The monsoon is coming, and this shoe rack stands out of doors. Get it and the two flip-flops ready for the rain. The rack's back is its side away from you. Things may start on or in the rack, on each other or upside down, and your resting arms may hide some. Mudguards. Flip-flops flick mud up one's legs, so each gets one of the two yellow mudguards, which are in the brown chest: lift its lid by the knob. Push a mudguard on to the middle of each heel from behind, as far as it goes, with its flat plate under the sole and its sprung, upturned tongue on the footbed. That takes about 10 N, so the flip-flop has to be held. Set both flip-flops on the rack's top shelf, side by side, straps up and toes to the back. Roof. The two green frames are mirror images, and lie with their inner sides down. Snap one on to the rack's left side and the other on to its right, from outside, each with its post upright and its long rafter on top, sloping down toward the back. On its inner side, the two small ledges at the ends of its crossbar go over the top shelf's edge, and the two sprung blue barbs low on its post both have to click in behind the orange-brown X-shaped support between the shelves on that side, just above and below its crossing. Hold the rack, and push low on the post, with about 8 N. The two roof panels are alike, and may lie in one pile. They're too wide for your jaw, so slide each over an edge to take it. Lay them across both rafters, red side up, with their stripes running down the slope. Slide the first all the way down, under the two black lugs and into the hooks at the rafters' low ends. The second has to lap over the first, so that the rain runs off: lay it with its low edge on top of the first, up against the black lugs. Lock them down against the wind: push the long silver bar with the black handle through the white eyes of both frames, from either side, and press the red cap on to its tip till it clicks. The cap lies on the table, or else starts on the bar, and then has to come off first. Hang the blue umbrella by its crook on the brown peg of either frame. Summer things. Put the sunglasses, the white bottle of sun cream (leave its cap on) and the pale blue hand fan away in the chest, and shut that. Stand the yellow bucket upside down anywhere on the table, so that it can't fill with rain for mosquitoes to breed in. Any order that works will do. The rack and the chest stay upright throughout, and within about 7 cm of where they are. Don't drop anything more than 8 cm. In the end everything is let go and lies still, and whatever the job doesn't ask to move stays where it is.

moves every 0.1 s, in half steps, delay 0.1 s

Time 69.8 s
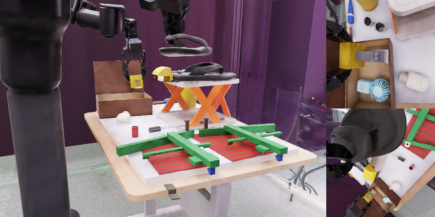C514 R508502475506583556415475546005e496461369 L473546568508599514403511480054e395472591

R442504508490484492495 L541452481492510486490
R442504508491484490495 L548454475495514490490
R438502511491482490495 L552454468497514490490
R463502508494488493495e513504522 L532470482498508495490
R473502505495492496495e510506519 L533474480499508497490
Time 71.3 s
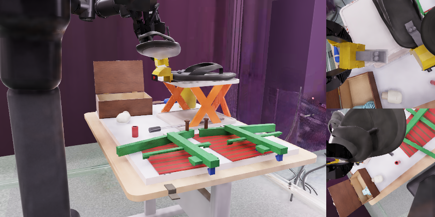C514 R488503478505588546406489531005e501460379 L504524546519598506402519508054e418468586

L533480480503506499490
L519488488
L516490491502504501490e517476494
L516490491e517472494
L518486492503504499490
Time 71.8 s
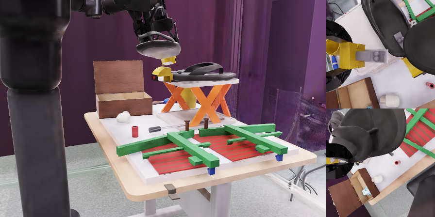C514 R488503478505588546406489531005e501460379 L509520542519598507402518512054e426466583

L514492492
L511494493
L508494495500502500490
L508494495
L510492495502502501490e510478495
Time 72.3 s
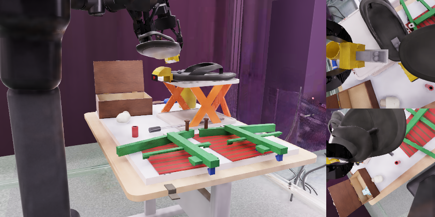C514 R488503478505588546406489531005e501460379 L512519540520598507403519515054e429463582

L508492495e510476497
L506494500
hold
hold
hold
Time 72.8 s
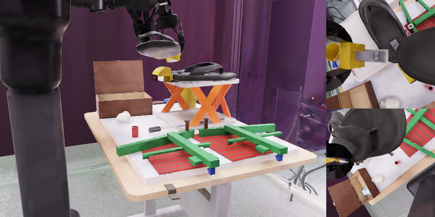C514 R488503478505588546406489531005e501460379 L513518539519598507403518515054e431461581

hold
L499500485497502501490
L498500470
L497496461497502501490
L492494457
L492492459
L491490461
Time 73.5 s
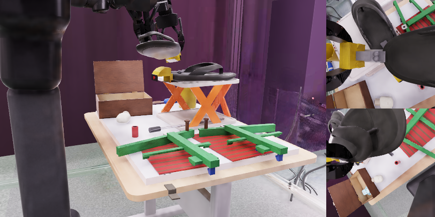C514 R488504478505589546406489531005e501460379 L512517531519598505403518515054e434460578

L490492462e514480490
L490494462e514478490
L490490462
L492492465
L495494479
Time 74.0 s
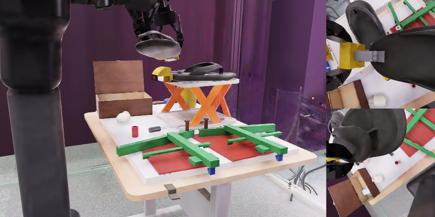C514 R488503478505588546406489531006e501460379 L510516523519598505403518516054e438457576

L495494483
L494494481
L495494479e507482494
L496496488e503480497
L497494490
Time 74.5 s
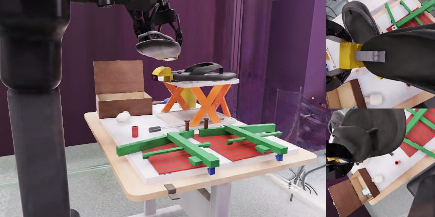C514 R488503478505588546406489531006e501460379 L510515519518598505403517516054e440456574

L496496488
L497496484
L497494484
L496494488
L497496490
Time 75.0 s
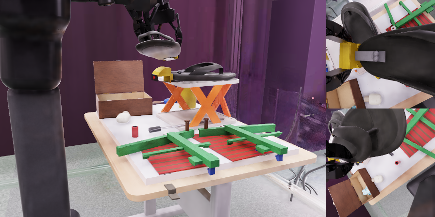C514 R488503478505588546406489531005e501460379 L509515517518598506403517515054e441454573

L497496490
L497498490
L496498492
L496498492
L496498492
L496498492
L496498492
L496498492
L496498492
L496498492
L498498493
L498498493
L499498497
L499500502500500500490
L500500500500500500514
L500500500500500500513
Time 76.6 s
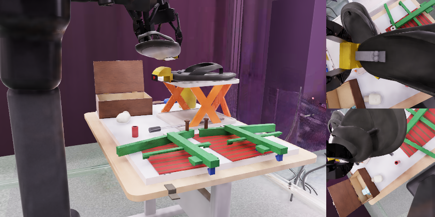C514 R488503478505589546406489531005e501460379 L509515517519598506403517515054e441454573

L500500500500500500511
L499500502500500500505
hold
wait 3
L494472498
L489444494
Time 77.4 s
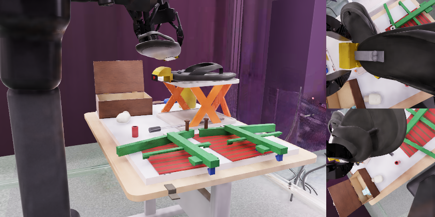C514 R488503478505588546406489531005e501460379 L508513517518598506403517516066e439455574

L475450493489502496500
L459474496477502494500
L450514503470498493500e431542556
L449540505469498493500e419560553
L457542508477498498500
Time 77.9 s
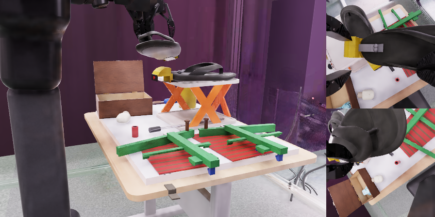C514 R488503478505589546406489531005e501460379 L499509517524596487404526512066e427458582

L456544509477500498500
L455546513474500495500
L451550518475498497500
L452552514480498501500
L452556514484498503500
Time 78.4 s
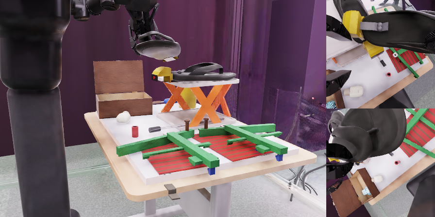C514 R488504478505589546406489531005e501460379 L488521520527591468405530505066e406469590

L452560514484498503500
L467542509490498503500
L471546509497498508500
L468558507499500508500
L461570509498500512500
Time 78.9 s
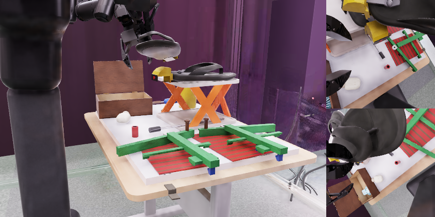C514 R488504478505589546406489531005e501460379 L479533522524589461404528503066e393472592

L472548507499500508500
L476548506503498510500
L472560507506500513500
L464572504506500517500e507534492
L476550502506500513500e505528493
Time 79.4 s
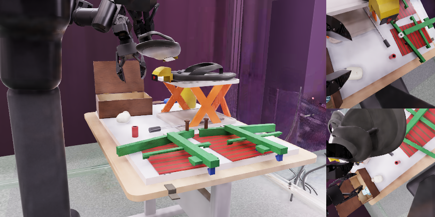C514 R488503478505589546406489531005e501460379 L472548524515592465402518504066e392475591

L477548498504500512500
L475556504509500512500
L471560504508500514500
L477548500506500513500
L487530502504500508500
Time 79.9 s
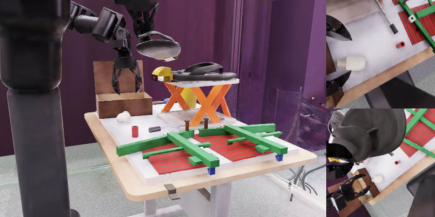C514 R488503478505589546406489531005e501460379 L467560525506595470400508504066e394480589

L487524500502500505500
L489526502504500506500
L487526500504500508500
L489522500502500505500
L491518501
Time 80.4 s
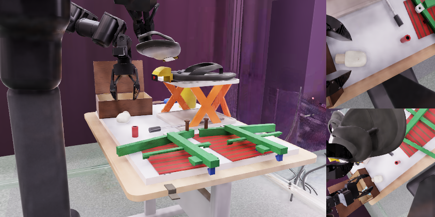C514 R488503478505589546406489531005e501460379 L464565525502596473400503505066e396483589

L491516501501500504500
L493514502502500505500
L494514500
L494514500501500503500
L496510501
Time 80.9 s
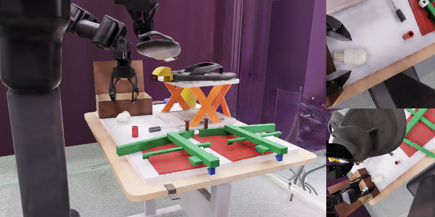C514 R488503478505589546406489531005e501460379 L463568525499596474400501505066e397484588

L497506501
L498504499
L498504499
hold
L499518496
L498534493
L495538492
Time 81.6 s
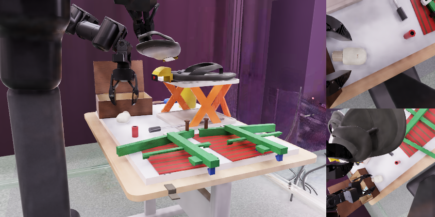C514 R488503478505589546406489531005e501460379 L463572525500597474400501505066e398485587

L496534492
L496528492
L498516495
L497514497
L499514497
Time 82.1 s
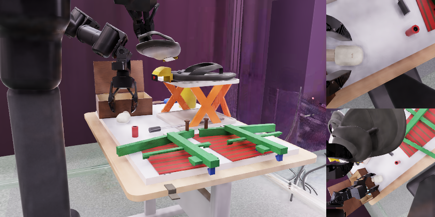C514 R488503478505589546406489531005e501460379 L463577523499597474400501505066e399488586

L497516497
L499514496
L499514496
L499514497
L498510499
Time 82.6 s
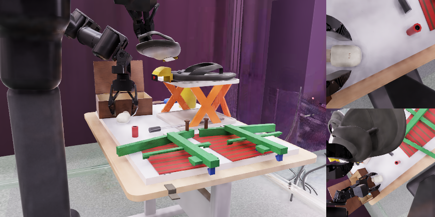C514 R488503478505589546406489531005e501460379 L463580522499597474400500505066e400489585

L498504499502500501494
L499502497502500501494
L499500497499500502488
L498500499500500500488
L499500502500500500488
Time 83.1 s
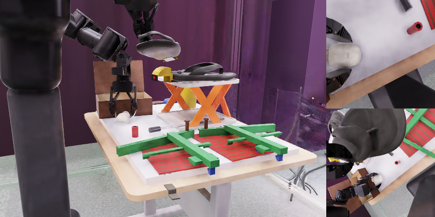C514 R488503478505589546406489531005e501460379 L462581522499597474400500504054e400490585

L500500500500500500488
L499500502500500500488
L499500502500500500488
L499500502500500500488
L499502502500500500494
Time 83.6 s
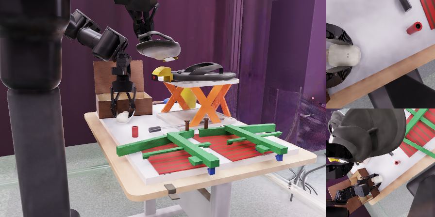C514 R488503478505589546406489531005e501460379 L462581522499597474400500505045e400490585

L499502502500498500494
L502500501500498500494
L500500500500500500504
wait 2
L499472502
L499442502501498503500
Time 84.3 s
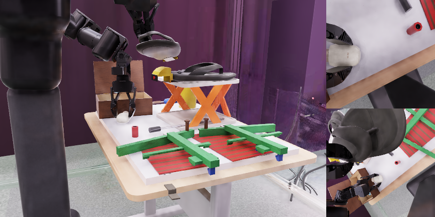C514 R488503478505589546406489531005e501460379 L462580522498597474400499505045e400489585

L503420497498488510500
L502412494496480516500
L505416498498474518500
L505424498499472521500
L514446524500476511500
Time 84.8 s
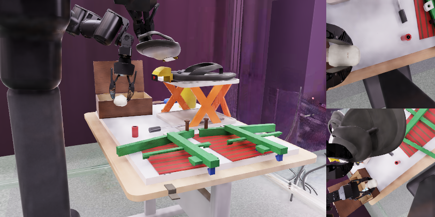C514 R488503478505589546406489531005e501460379 L460560522487595471403482485045e402485587

L521464552500480500500
L516476561502482501500e469488510
L518494562502490494500e465492508
L520510563502494490500
L518514573504494489500
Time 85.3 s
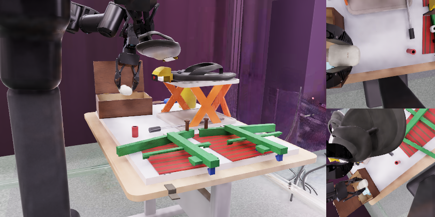C514 R488503478505589546406489531005e501460379 L465556536494596471404486474045e397481589

L511508546503496492500
L511512546503496492500
L517518557504498489500
L518522573504496489500
L511514545503498492500
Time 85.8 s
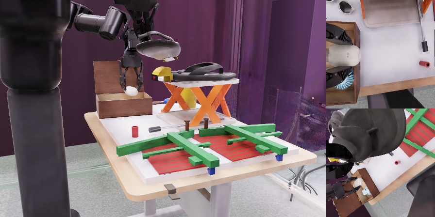C514 R488503478505589546406489531005e501460379 L470559551504596474404496472045e390479590

L507530532502498494500
L509548529500498494500
L500544528
L498540512
L502540501
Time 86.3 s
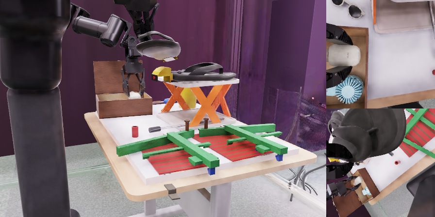C514 R488503478505589546406489531005e501460379 L471568557508596475405500470045e388480590

L496540499
L498524499
L498520499
L501520498
L498520499
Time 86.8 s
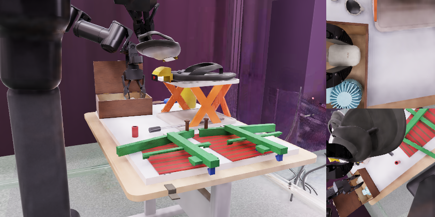C514 R488503478505589546406489531005e501460379 L471575557508596475405500470045e389482589

L498516499
L500514500
L501514498
L501514498e498514495
L498512499e498514495
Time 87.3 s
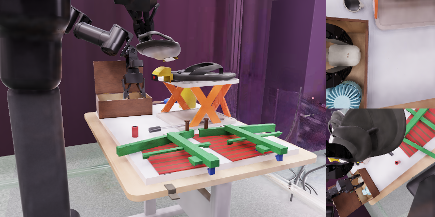C514 R488503478505589546406489531005e501460379 L471578557508597475405500470045e390484588

L499506497500500500514
L500502500500500500512
L503500499500500500509
hold
hold
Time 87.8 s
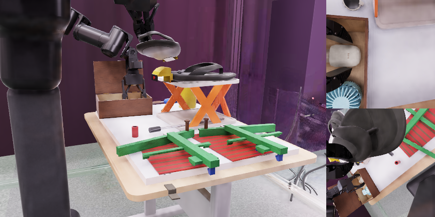C514 R488503478505589546406489531005e501461378 L471579557508597475404500470056e389484588

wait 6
R497502501508494503495 L499472504
R497504501515490505495 L497446508
R499508497521488508495 L500428511501506496500
R496508499527486508495 L499426508502512494500
R497506497517490506495 L500452506501510496500
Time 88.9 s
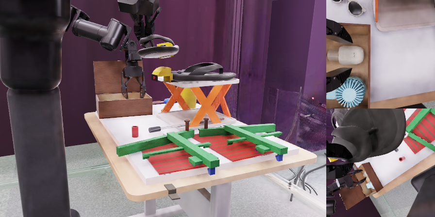C514 R488504479496580560404481520005e497465372 L470567559507597475403501474056e387480590

R495508496517490506495 L499464502502518494500
R495508502524484509495 L496464501503530492500
R494510498524480509495 L496462501503536491506
R494508500524478509495 L497466501503536491506
R491508501518472509495 L497468503503536491509
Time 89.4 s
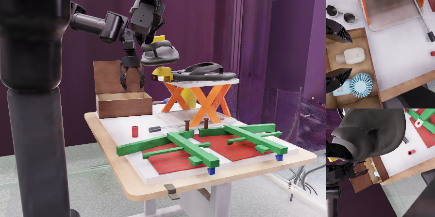C514 R487506479480565573404472499005e490472364 L469558558507597475400508501060e383475591

R489508502511468506495 L497468503503536491507
R491504507505466504495 L497468503503536491509
R491502507499466502495 L499468504504536489506
R491502507494466498495 L499468504504534489507
R493500508492466497495 L497468503503534491500
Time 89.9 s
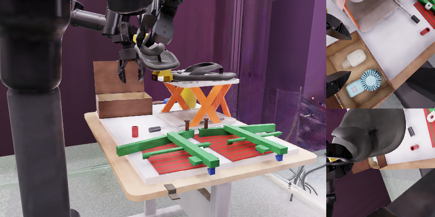C514 R485507480457563564410471468005e492476369 L468550558508597476407516534071e383472591

R492498510489466496495 L497468503503536491500
R492500510488468493495 L499468502503536491500
R490498509488468493495 L500468500503536491500
R492500505486468493495 L498468499504536489500
R493500508486466493495 L498466499504536489500
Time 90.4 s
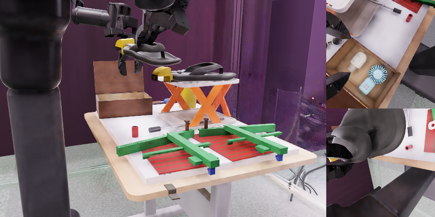C514 R483507482444572541422470445005e501473384 L467542558508597476426521564073e384471592

R493500508486466493495 L499466497503536491500e515510499
R493502506488474493495 L499466497503536491500e518512498
R497502503489478494495 L498470495503536491500
R499500502494488498495 L496470492505536491500
L499466491503538491500
